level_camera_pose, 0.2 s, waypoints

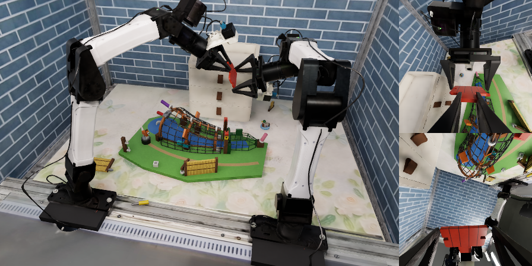R 123 412 809, -90 36 25, -14 30 -94, 89. L 84 359 800, 82 57 7, -14 31 -94, 25. Camera 704, 0 62 79, 100 0 0
R531603452410536525486530406089 L521590450582557507486531406025

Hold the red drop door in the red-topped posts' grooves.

R531602452410536525487531406089 L521589450582557507486531406000
